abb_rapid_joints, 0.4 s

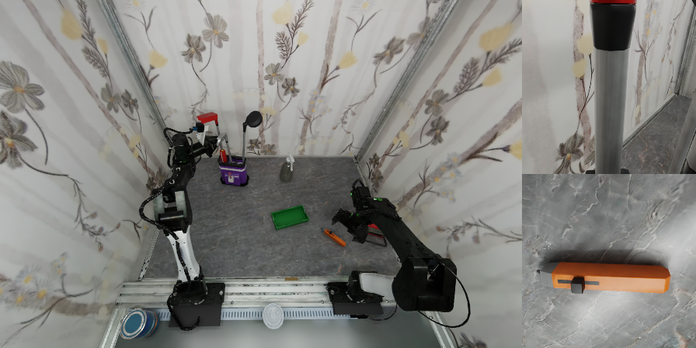R joints -2 73 53 -64 -5 41, 214 -294 108, 8 10 -99, -67 -73 -12, 96. L joints 9 123 97 29 62 -6, 579 251 304, 61 -80 0, -80 -60 4, 12. Camera -112 73 897, 63 -2 -78, -1 -100 1
T_ROB_R: MoveAbsJ [-2.0,72.7,52.8,-64.0,-5.4,41.4], vmax, fine, tool0;
T_ROB_R: g_MoveTo 96.3;
T_ROB_L: MoveAbsJ [9.2,123.3,97.5,28.7,61.8,-6.0], vmax, fine, tool0;
T_ROB_L: g_MoveTo 11.9;

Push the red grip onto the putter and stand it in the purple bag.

T_ROB_R: MoveAbsJ [-2.0,72.7,52.9,-64.0,-5.4,41.4], vmax, fine, tool0;
T_ROB_R: g_MoveTo 97.0;
T_ROB_L: MoveAbsJ [9.4,127.2,91.7,39.8,62.5,-4.8], vmax, fine, tool0;
T_ROB_L: g_MoveTo 0.0;
